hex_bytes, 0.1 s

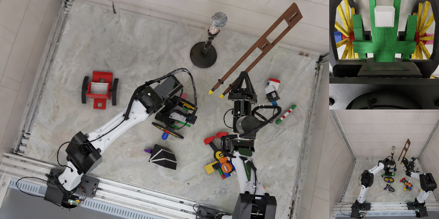R 269 890 234, 7 -5 100, -60 -80 0, 10. L 52 1021 108, 47 85 -23, 43 1 90, 36. Camera 1139, 0 99 13, 100 0 0

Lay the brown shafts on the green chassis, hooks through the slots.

800800800800800800FFF7F88088027FC7FA805758
